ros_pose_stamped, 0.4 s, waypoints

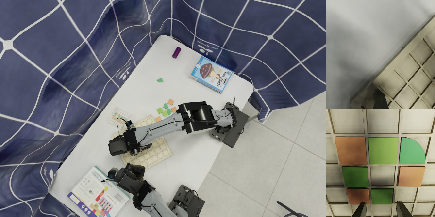R 284 84 29, -1 -1 -100, -50 -87 1, 37. L 259 200 20, 45 -12 -88, 28 -92 27, 0. Camera 158 94 974, 14 -22 -97, -85 -53 0
right_pose: {position: {x: 0.2842, y: 0.0840, z: 0.0286}, orientation: {x: 0.966, y: -0.258, z: -0.002, w: 0.005}}
right_gripper: {position: 0.0375}
left_pose: {position: {x: 0.2594, y: 0.2004, z: 0.0196}, orientation: {x: 0.956, y: 0.171, z: 0.219, w: 0.100}}
left_gripper: {position: 0.0000}

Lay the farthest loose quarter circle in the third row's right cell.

right_pose: {position: {x: 0.2892, y: 0.0846, z: 0.0599}, orientation: {x: 0.966, y: -0.257, z: 0.013, w: -0.029}}
right_gripper: {position: 0.0384}
left_pose: {position: {x: 0.2508, y: 0.2022, z: 0.0108}, orientation: {x: 0.959, y: 0.173, z: 0.204, w: 0.096}}
